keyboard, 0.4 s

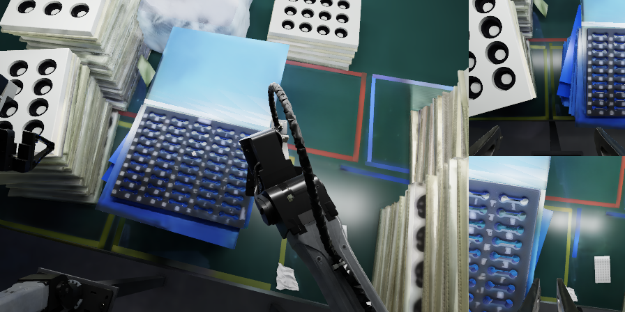R 77 604 189, 5 89 46, 100 -1 -10, 19. L -380 488 213, 12 88 45, 97 -2 -23, 93. Camera 943, 0 93 35, 100 0 0

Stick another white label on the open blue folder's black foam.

R> d89 f15 s32 e19
